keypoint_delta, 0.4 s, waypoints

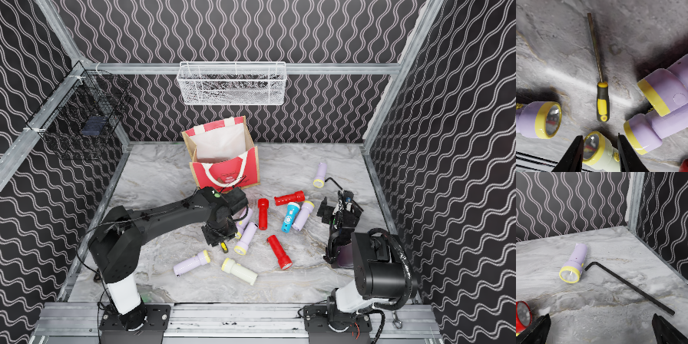R 296 795 481, 25 27 93, 96 4 -27, 93. L -121 820 347, -1 100 -1, 90 1 44, 34. Camera 893, 0 79 62, 100 0 0

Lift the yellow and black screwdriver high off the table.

L500557499497499497503499507
